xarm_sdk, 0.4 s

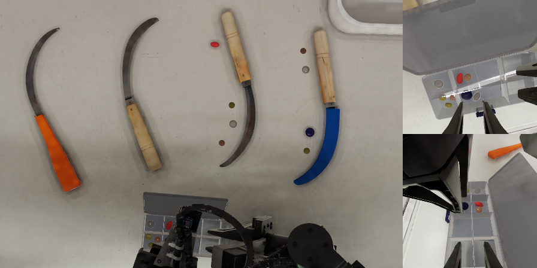R 141 -45 33, 9 88 -47, 100 -9 3, 25. L 129 23 41, 29 -9 -95, -32 -95 -1, 24. Camera 277 0 676, 7 -3 -100, 0 -100 4
right.set_servo_cartesian([141.4, -45.3, 32.7, 176.7, -62.0, 87.8])
right.set_gripper_position(222)
left.set_servo_cartesian([128.7, 23.1, 40.8, -179.3, -17.4, -18.9])
left.set_gripper_position(213)

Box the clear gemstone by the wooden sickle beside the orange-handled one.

right.set_servo_cartesian([142.4, -42.0, 37.9, 177.3, -61.6, 87.3])
right.set_gripper_position(219)
left.set_servo_cartesian([129.7, 22.4, 76.6, -182.4, -21.5, -25.5])
left.set_gripper_position(215)
